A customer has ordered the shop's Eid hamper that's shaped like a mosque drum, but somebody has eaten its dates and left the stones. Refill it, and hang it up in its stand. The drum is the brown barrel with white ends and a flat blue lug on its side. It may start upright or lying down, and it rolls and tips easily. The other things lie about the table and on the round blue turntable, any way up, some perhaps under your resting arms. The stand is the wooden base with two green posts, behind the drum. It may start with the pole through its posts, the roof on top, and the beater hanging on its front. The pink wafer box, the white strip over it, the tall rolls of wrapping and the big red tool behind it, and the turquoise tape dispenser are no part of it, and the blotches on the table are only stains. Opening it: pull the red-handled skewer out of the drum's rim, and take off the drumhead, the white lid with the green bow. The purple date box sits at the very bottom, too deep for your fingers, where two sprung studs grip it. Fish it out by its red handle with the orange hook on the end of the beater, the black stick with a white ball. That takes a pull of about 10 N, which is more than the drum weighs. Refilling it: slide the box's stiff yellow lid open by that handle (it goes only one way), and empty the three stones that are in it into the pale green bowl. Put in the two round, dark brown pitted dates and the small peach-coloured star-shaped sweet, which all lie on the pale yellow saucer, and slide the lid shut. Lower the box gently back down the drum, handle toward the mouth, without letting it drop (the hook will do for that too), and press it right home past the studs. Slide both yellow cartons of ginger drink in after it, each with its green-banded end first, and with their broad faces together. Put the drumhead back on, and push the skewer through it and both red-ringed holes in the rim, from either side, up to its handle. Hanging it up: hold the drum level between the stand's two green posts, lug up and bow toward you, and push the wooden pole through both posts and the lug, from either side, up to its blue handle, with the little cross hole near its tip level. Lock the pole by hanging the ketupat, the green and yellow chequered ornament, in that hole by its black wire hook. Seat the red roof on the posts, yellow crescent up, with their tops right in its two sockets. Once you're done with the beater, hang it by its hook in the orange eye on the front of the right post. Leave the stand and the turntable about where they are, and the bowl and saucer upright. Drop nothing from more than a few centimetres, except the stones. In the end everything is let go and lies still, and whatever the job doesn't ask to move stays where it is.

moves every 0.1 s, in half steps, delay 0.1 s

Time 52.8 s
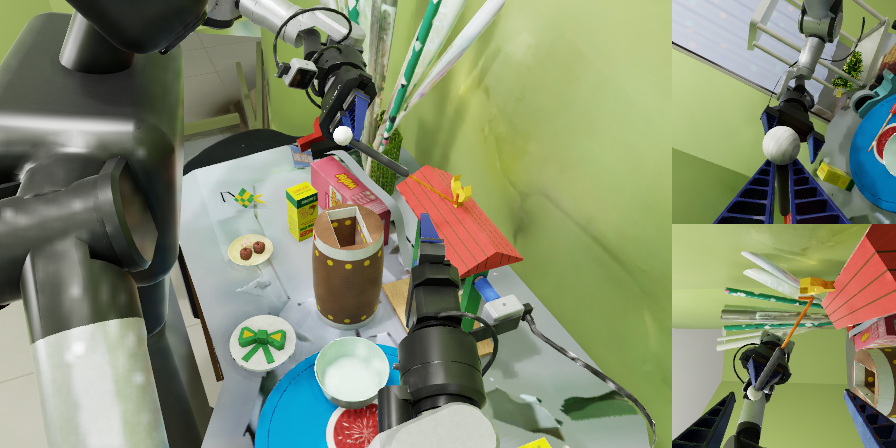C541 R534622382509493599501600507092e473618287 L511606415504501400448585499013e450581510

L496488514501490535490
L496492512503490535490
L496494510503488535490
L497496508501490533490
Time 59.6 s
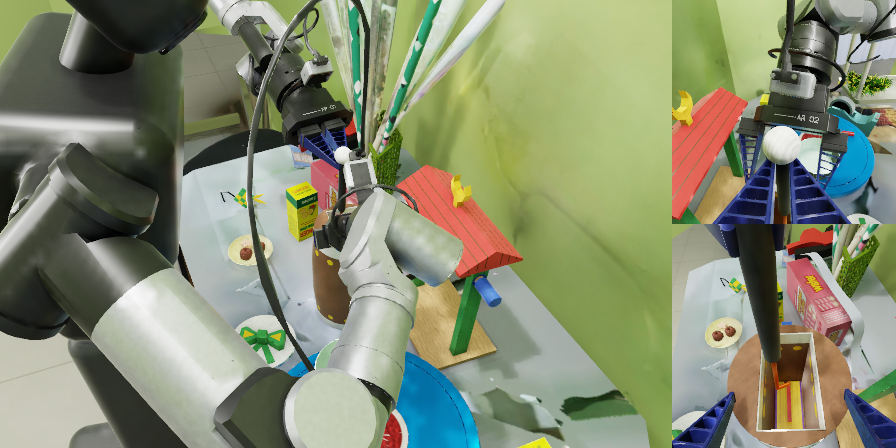C541 R512651420480557580597500525092e500607305 L509623423547521414412498452013e431567513

L496530497500492502490
L497522495
R500502502 L496522497498494502490
R500504502502500500500 L498526500498492500490
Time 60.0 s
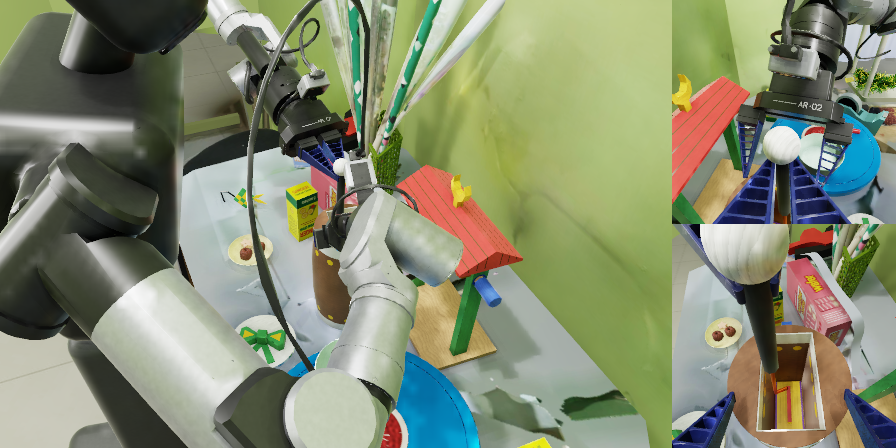C541 R512651420480557580597500525092e500607305 L508628422550522416414498448013e431570514

R497504504 L496530497500492502490
R498504502504500503500 L498522498
R499502504 L497522495498496502490
R502504502 L498526498498492500490
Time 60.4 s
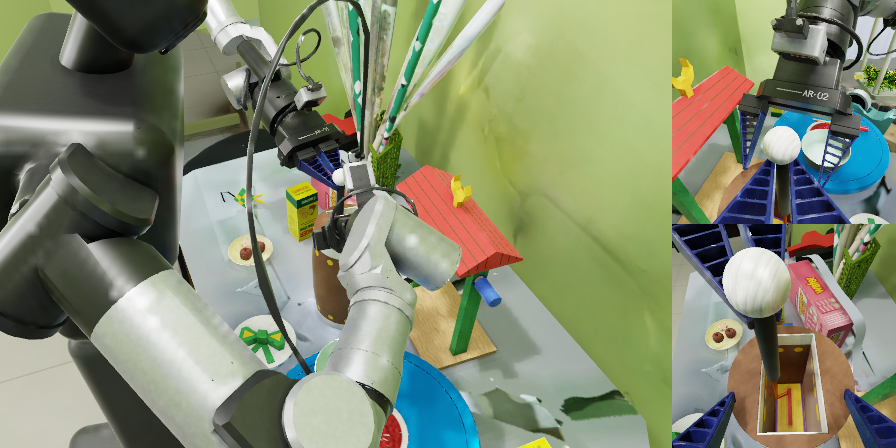C541 R512651420479556580597500525092e499608305 L508633422554522419417498444013e431573514

R501502504504500501500 L498530500498492502490
R500504502 L496522497498494502490
R500504502 L500522500500494500490
R499502504504500501500 L498526500500494500490
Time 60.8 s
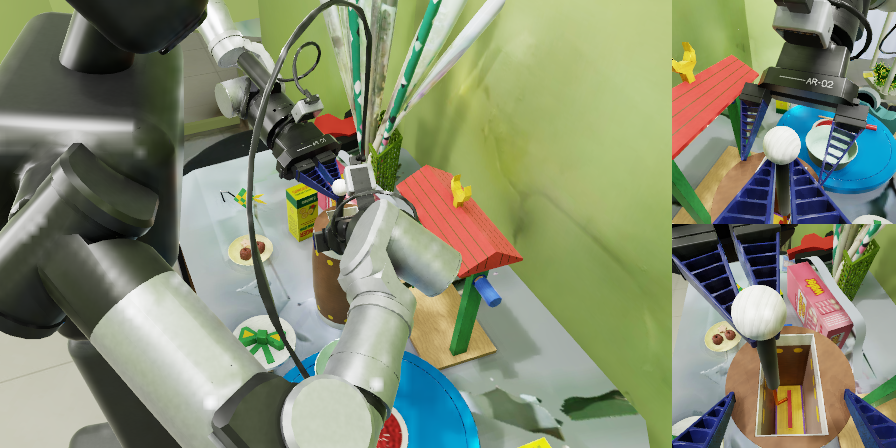C541 R512652421479554581597500525092e499610305 L508638422559521422420498439013e431579515

R499504504 L498528500500494502490
R500504502 L500522500
R501502504504500501500 L500520500
R501504504506500501500 L500520500
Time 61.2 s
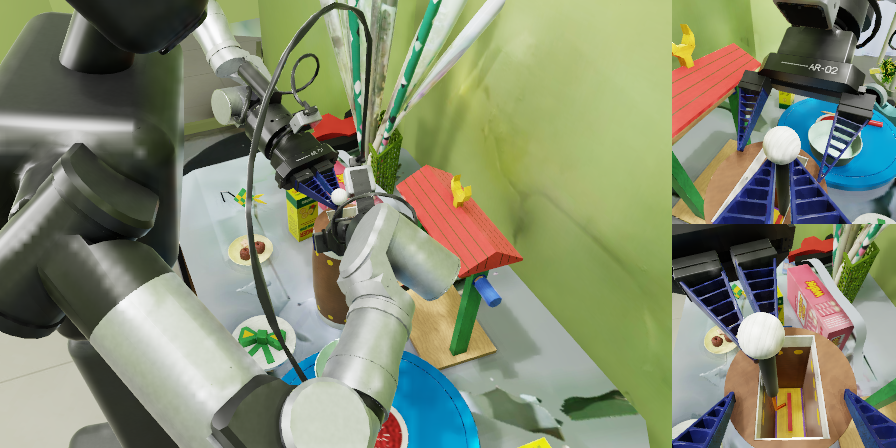C541 R511653421479553582597500525092e498611305 L507643422561522424422497437013e431583515

R500504502 L500518500498498500490
R500504502504500503500 L500516500
R499502504 L500518500
R501504504 L500518500
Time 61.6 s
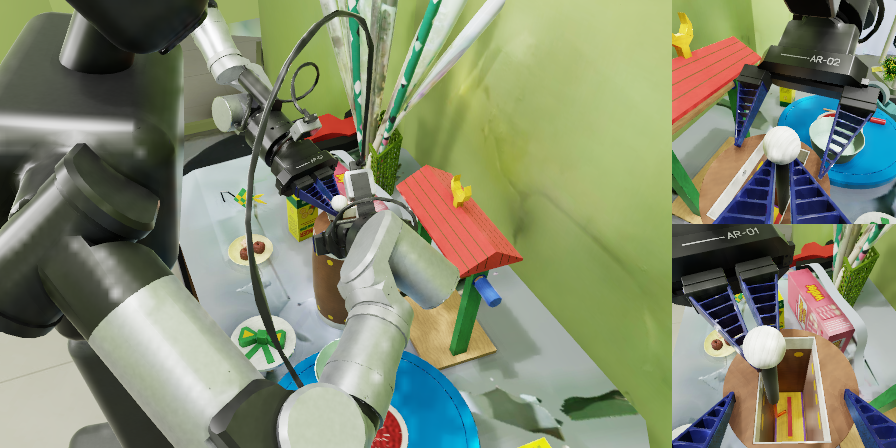C541 R511653422478550584597500525092e497612305 L507646422561521424423497437013e431586514

R499502504504500501500 L500514500
R500504502 L500512500
L500512500
R502502502 L500512500
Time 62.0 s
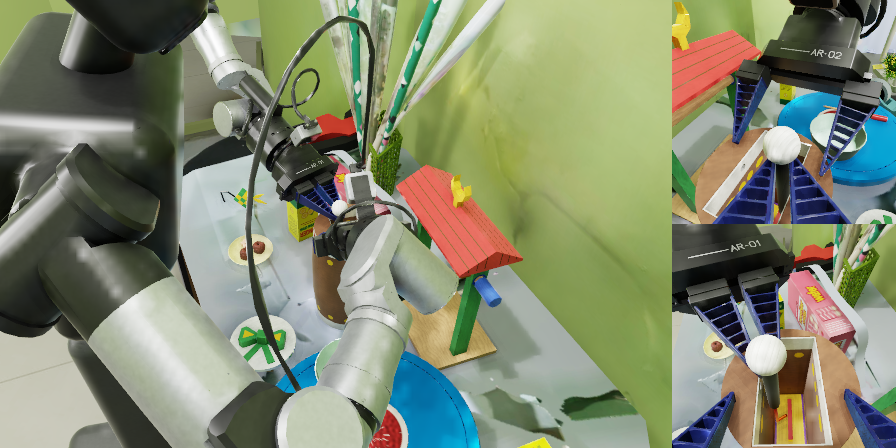C541 R511654422478549584597500525092e496613305 L508649422561521424423497437013e432588514

R501502504504500501500 L500510500
L500510500
L500508500
R500502502502502500500 L500506500500510500490
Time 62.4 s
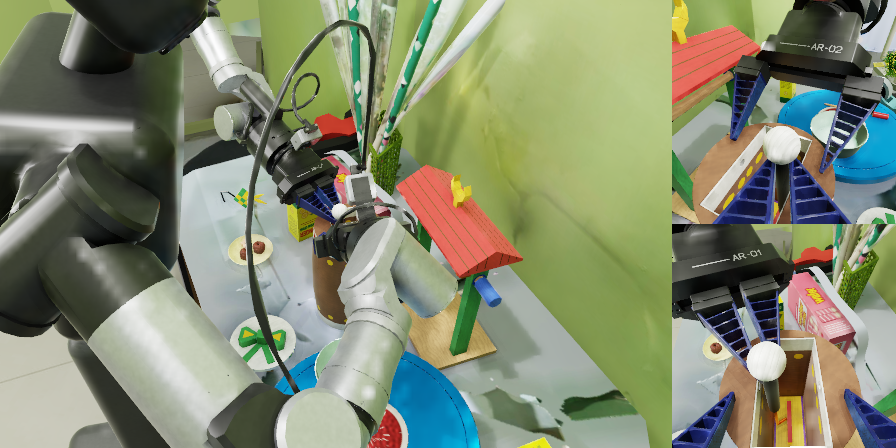C541 R511654423478548585597500525092e496614305 L508651422561521424423497437013e433589514

R499502504504502501500 L502502500500520500490
R497504504 L510500504502522498490
R498504502502498502500 L509500506503516496490
R500506500 L508502503501516496490
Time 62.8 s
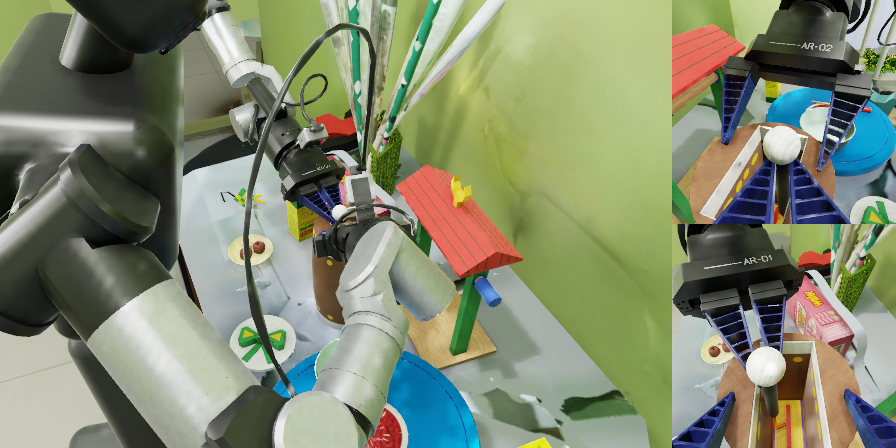C541 R511654423478546586597499525092e495615305 L508651422551521417415497447013e438587513

R500508500502500502500 L506502499500520498490
R500508500 L510500502500522498490
R500508500502500500500 L508500501500516498490
R498508498 L508502503500516498490
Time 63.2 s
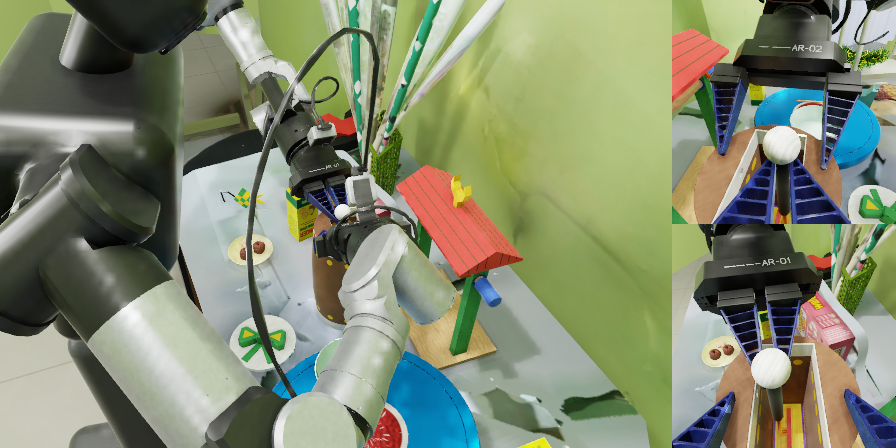C541 R511654424477544587597500525092e495616306 L508651422540521411409498458013e444586512

R498508498 L504500501500522498490
R498508498 L508500501500524498490
R499508496 L508500501500516498490
R501508496 L506502501502506498490
